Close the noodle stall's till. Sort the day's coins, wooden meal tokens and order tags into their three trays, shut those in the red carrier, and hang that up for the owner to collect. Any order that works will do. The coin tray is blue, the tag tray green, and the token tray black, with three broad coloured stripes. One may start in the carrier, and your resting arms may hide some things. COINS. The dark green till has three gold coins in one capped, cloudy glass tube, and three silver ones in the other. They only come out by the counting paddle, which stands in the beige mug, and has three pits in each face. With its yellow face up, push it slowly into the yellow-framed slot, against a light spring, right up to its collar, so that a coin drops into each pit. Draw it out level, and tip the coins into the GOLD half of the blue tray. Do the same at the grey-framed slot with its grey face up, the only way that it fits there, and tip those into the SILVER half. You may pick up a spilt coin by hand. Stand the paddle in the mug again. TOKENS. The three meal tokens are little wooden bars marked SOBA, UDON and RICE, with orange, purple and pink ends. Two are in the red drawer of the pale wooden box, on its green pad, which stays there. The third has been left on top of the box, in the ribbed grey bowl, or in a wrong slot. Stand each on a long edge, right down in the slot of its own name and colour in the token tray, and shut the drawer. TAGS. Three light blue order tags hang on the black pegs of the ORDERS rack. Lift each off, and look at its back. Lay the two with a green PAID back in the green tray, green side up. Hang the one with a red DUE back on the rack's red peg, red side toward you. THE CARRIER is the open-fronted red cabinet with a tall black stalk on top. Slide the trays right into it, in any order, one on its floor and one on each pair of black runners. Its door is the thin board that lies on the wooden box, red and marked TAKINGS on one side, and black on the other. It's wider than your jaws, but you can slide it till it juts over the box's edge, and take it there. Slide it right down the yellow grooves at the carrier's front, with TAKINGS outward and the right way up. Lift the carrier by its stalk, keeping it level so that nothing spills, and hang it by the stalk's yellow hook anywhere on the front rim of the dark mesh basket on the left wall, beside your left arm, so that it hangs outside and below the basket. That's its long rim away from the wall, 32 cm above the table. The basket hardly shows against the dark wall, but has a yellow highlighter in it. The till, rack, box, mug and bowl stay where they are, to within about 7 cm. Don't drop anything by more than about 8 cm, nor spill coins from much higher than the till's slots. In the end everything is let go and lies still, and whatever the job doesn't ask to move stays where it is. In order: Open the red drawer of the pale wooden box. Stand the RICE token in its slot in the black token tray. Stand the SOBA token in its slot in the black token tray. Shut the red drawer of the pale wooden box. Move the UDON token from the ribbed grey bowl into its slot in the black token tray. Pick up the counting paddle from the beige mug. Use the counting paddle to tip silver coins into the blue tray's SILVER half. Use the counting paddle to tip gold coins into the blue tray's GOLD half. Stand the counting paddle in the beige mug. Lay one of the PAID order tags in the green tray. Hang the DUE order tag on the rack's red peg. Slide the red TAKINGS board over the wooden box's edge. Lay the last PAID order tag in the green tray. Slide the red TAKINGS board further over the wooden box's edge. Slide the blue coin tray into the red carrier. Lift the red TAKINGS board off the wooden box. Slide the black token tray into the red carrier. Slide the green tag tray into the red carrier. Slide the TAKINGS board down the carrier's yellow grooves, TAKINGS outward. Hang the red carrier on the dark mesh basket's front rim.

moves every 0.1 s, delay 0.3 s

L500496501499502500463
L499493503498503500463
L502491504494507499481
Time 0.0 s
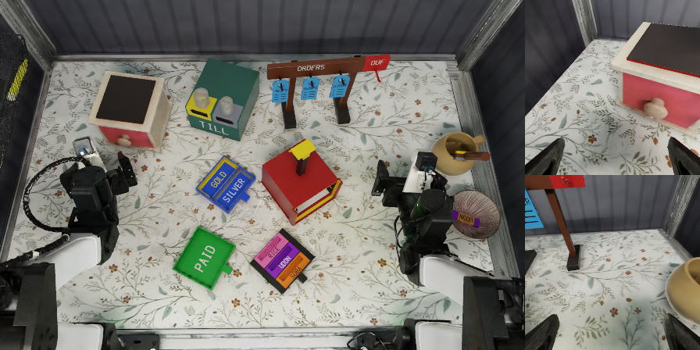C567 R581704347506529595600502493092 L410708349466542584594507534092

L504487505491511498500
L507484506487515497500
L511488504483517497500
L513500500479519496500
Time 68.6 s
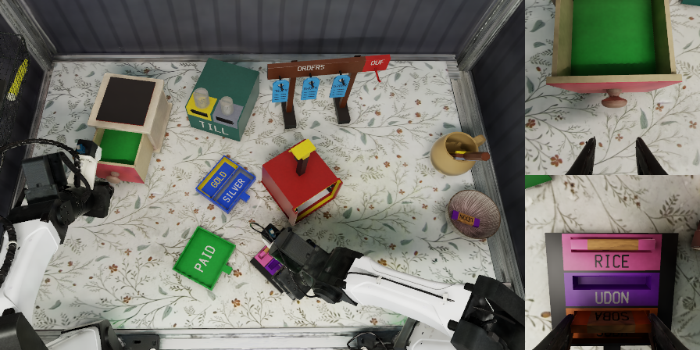C567 R518728293477594525570498572063 L415709331507584555599501487033

hold
hold
R499499500500500501516 L499509502499500500475
R499499500500500500516 L499519504497500499475
R499500499500500500512 L502528509498501499487
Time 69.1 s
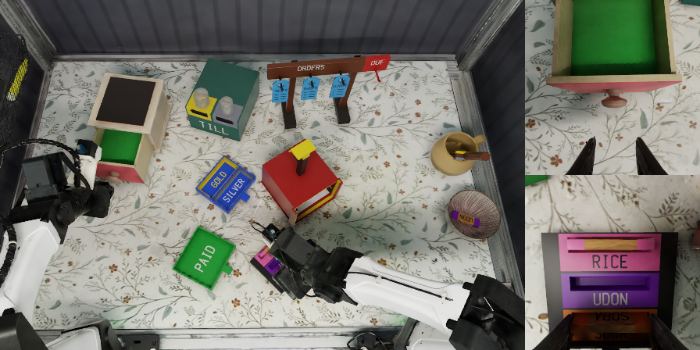C567 R519728293477594525570498571063 L415709331507584555599501487033

R500500499 L505530514500502500500
R497488500500500501500 L506514528504502501500
R495476501501500502500 L504498542507501502500
R503466502500498502500 L501488550508499502500
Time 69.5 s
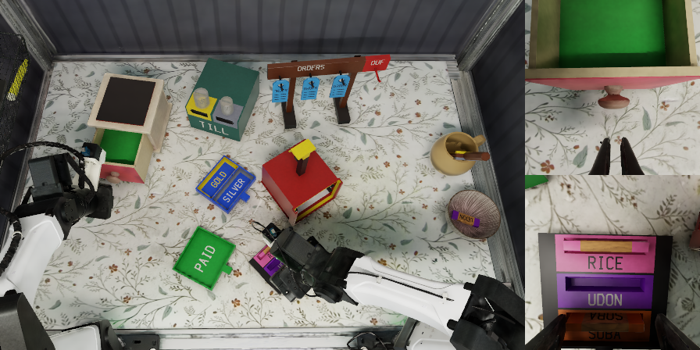C567 R519728294477594525570498571077 L415716331508586550599499486008

R511461504499496501500 L498483554509498502500
R528472503498495497460 L497486545507497502500
R541485500496494493460 L498488538505497502500
R547495497495493491475 L498490532504497502500
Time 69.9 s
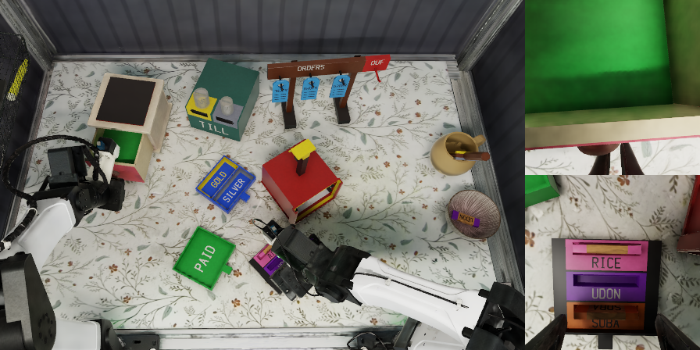C567 R519722295475593527570499571077 L419721339511587548598498482008

R538500494495493491495 L497491526504497501500
R537499496495491492500 L497491524503497501500
R537495500496490493500 L498492524503497501500
R542490506497491494500 L499492527503498502500
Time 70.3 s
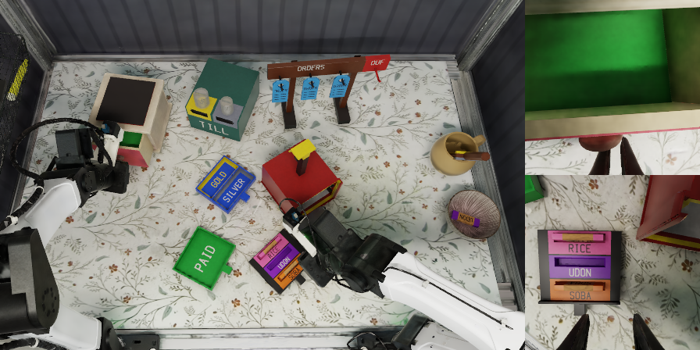C567 R529714298476593527571498571035 L420721349510586550598498482008

R529490502498491496500 L498492521503498502500
R527492502496489496500 L497492518503498501500
R529494504495488496500 L497492516503498501500
R537495508494489496500 L497493518503498501500
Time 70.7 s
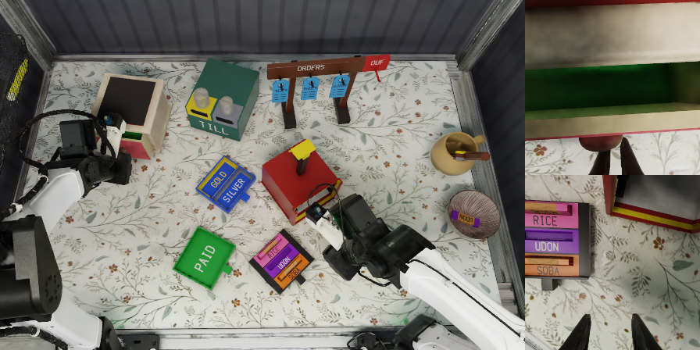C567 R542713300481595524569495572034 L420721354510586550598498483008

R526496504495489496500 L497493516503498501500
R525497502495488497500 L497493516502498501500
R527495504495487497500 L498493516502498501500
R537494509495489497500 L498492518502498502500
